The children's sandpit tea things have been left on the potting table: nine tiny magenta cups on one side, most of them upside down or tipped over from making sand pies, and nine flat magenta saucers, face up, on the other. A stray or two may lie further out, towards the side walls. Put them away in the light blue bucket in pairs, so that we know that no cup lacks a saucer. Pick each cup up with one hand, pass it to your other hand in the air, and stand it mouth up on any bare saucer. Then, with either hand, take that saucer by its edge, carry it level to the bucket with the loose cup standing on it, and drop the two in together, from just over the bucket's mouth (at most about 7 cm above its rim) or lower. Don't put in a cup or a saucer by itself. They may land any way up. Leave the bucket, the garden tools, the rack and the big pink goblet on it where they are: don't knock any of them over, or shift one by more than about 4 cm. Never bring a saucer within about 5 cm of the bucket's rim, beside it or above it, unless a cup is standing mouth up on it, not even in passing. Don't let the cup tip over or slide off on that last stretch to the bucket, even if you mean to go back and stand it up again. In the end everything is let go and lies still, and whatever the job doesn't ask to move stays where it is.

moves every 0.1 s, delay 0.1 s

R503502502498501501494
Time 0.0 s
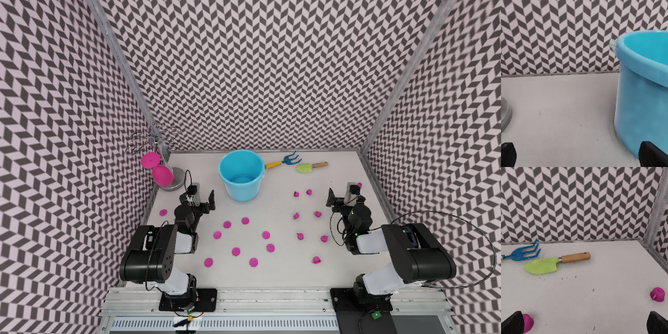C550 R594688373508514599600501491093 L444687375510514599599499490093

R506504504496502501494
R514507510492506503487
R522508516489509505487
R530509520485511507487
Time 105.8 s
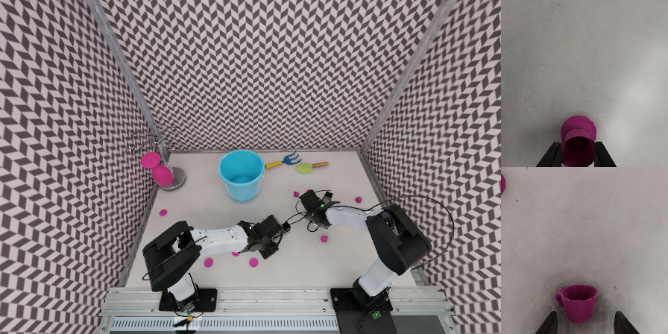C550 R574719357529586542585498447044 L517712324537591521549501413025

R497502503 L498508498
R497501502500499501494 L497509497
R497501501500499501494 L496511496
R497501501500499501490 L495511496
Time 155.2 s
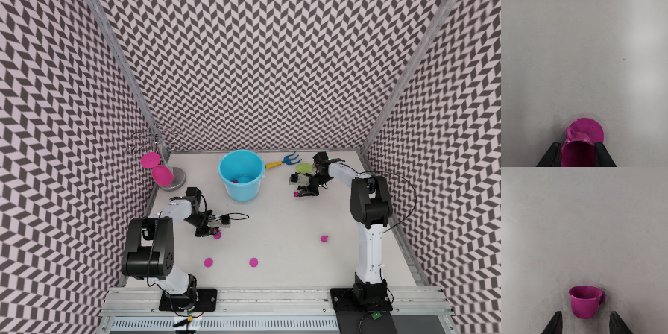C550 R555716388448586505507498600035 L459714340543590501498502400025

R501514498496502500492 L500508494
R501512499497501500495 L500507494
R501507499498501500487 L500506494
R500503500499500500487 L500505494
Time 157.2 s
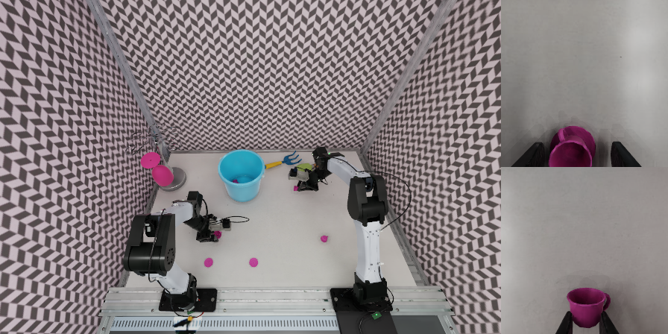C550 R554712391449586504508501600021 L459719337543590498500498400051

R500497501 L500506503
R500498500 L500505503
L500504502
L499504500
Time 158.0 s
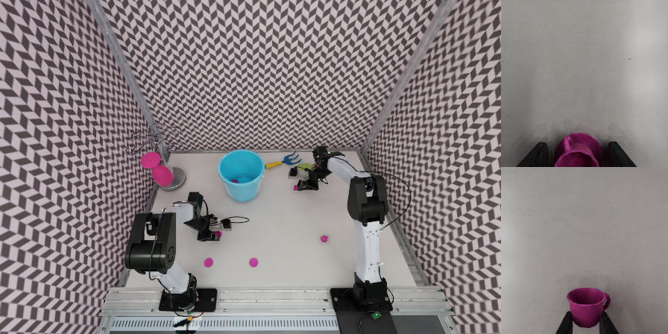C550 R554711392449586503508501600021 L460720338545589501500501400044

L497503497
L497503498
L497503498
L497503498
L497503498499500502494
L497503498499500502494
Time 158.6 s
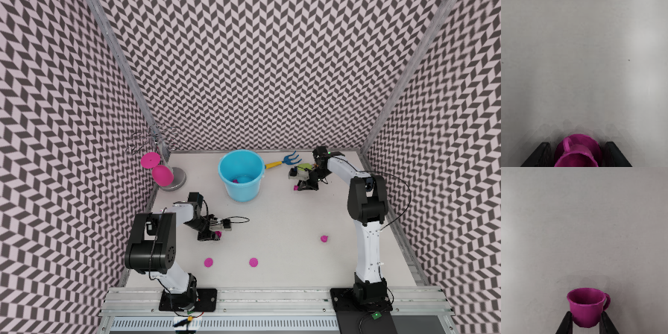C550 R554711392449586503508501600021 L460720338545589501500501400039

L497503498499500502489
L497503498499500502491
L497503498499500502494
L497503498499500502494
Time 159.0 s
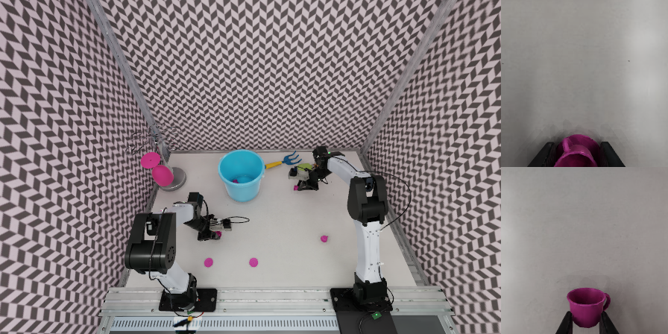C550 R554711392448586503508501600021 L460720338545589501500501400034

L497503498499500503494
L497497501499500502504
L497491504
L497490504
L497487506
L499484508
L501482511
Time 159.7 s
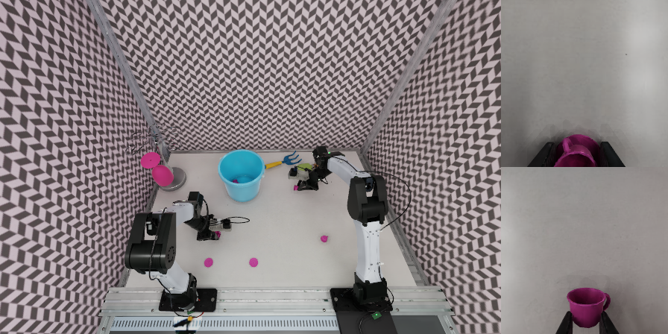C550 R554711392448586503508501600021 L459720338542591498500498400034

L502481512
L503482511
L503481510502500498500
L503481511502500498500
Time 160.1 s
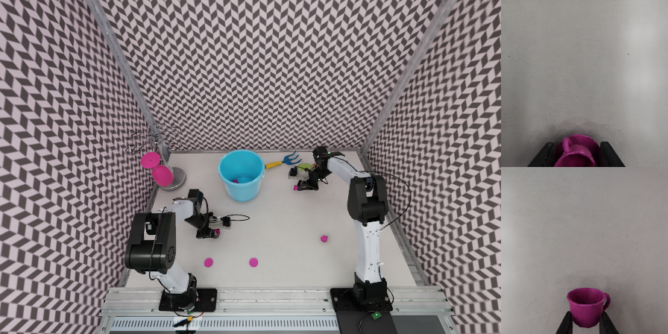C550 R554711392448586503508501600021 L458718339541591498500498400034

L503482511503500498500
L503484510503499497500
L503486508503499497500
L503486508503499497500
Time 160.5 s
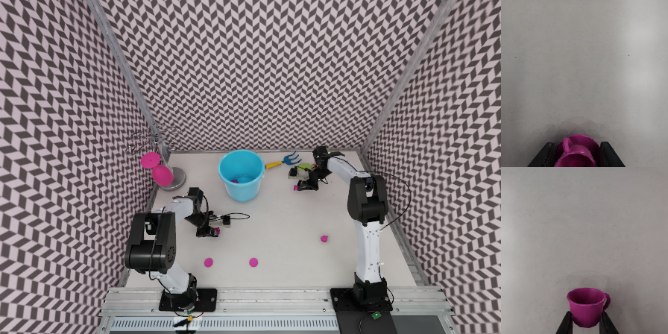C550 R554711392448586503508501600021 L458717339541591497499497400034

L503487508503499497500
L503487509503499497500
L503487508503499497500
L503489507503500497500
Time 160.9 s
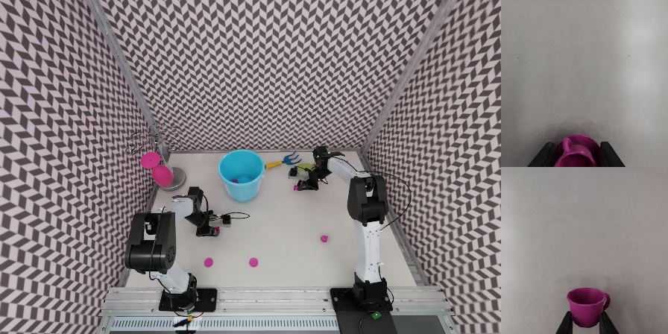C550 R554711392448586503508501600021 L459715341541591498500498400034

L503493503502500498500
L502496501
hold
hold
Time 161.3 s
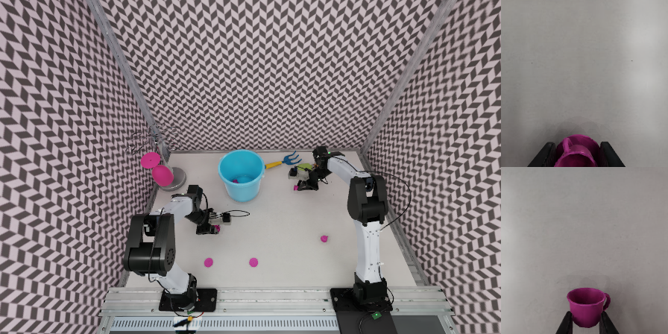C550 R554711392448586503508501600021 L459713341543590499500499400034

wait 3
R498499498500501500500 L501497503500499500500
R497499496501502501500 L502493505500498500500
R492496491501506504500 L505482510500495500500
R488489488503509506500 L508473514500492500500
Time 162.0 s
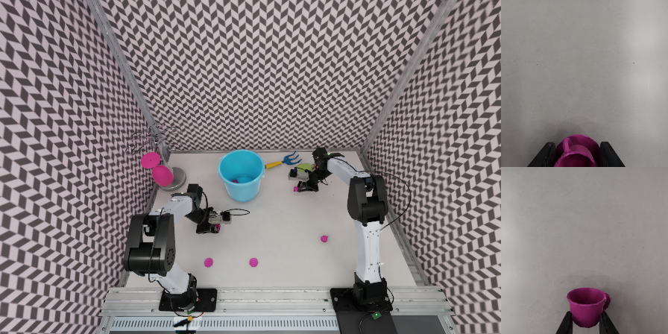C550 R554716389448586501510505599021 L459711343543590501502500400034

R483476491507510508500 L511466516499490500500
R479465497512511509500 L512463516498488500500
R479463502514511510500 L510467513497488500500
R481467501512511510500 L509467512496487500500
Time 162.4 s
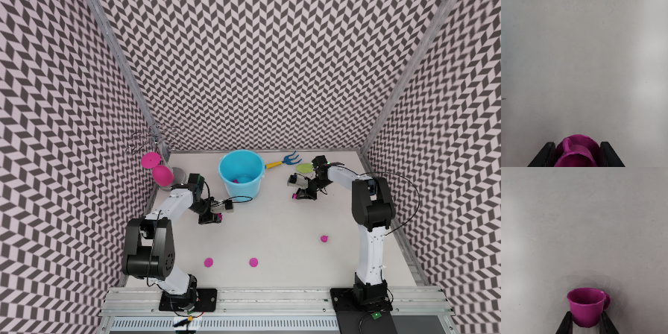C550 R551715382445583505518507598021 L463700350543590507509503400034

R482471501511511510500 L508467512496487501500
R482473500510511509500 L509466513496487501500
R481472499511511509500 L509466515496487502500
R481470500511512510500 L507468516496486502500
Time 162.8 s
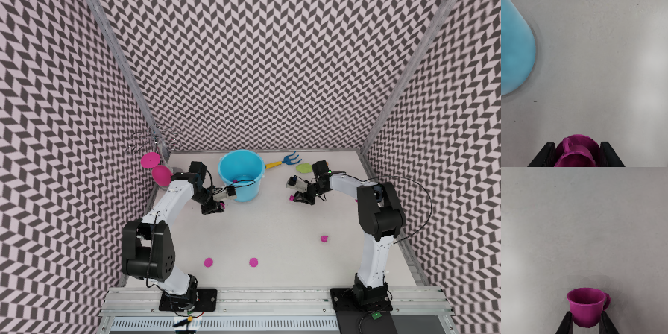C550 R546713376440579514529505596021 L468685356545589513521503402034

R481469501512512510500 L506471517495486503500
R482469502512512510500 L507477520494485503500
R482469502512512510500 L508481523494485504500
R483469502512513510500 L509482524494485504500
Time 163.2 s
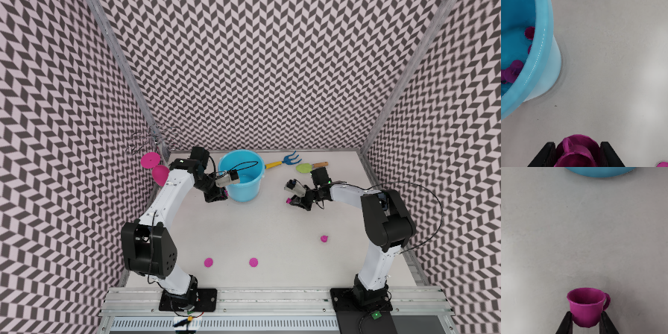C550 R542711371436574522538505592021 L472672362544588518533503406034

R484469502512513510500 L510486529495485504500
R484469503512514509500 L511491534495484504500
R485469505513514508500 L511495536496484504500
R486470505513515509500 L513503540496484504500
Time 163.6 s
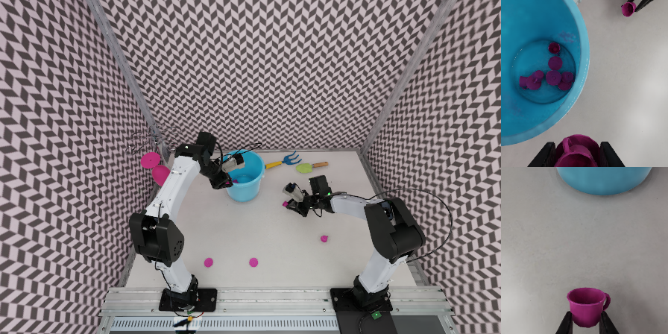C550 R536709366433568530546506589021 L477664372542588521545501410034

R487469504513516509500 L513507542496484504500
R488469505513516509500 L513511542497485504500
R485466504514517510500 L512516541498485504500
R483464502514519512500 L511518540498486504500
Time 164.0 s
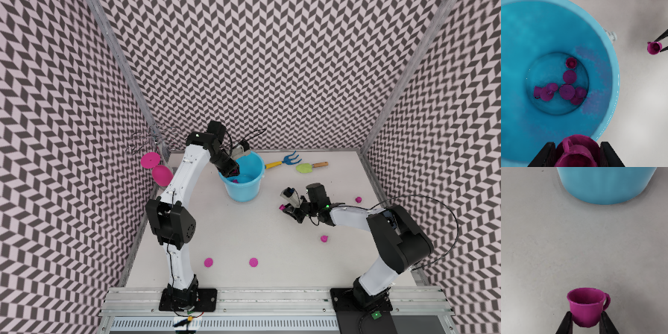C550 R532707361433564539554506584021 L483663383539589524555498417034

R482463499514520513500 L508517533499488504500
R482461499515522515500 L505516527499490504500
R483459501515523516500 L501515516499493504518
R484458501515524517500 L499512512500495504518
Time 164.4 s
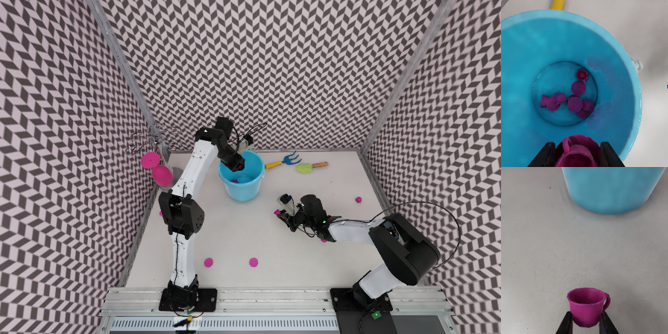C550 R525706352435558549564507577021 L486665390536590526562497422039

R485456502515525517500 L498512510500497504512
R486455501516526518500 L498512510500498504500
R489455502515525518500 L502511505499499503500
R492457503514524518500 L505511499497499502500
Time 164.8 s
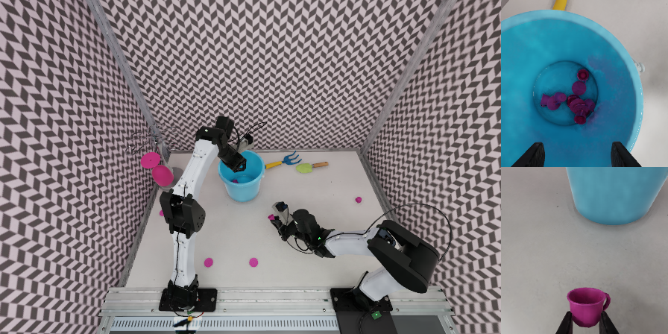C550 R518703346438549561573508568021 L486665390536590526563497423051

R498459509512522516500 L513508485493499499500
R502464511511519514500 L518504473490500496500
R505470512509515512500 L518503472490500495500
R505474511508512510500 L519498467490500493500
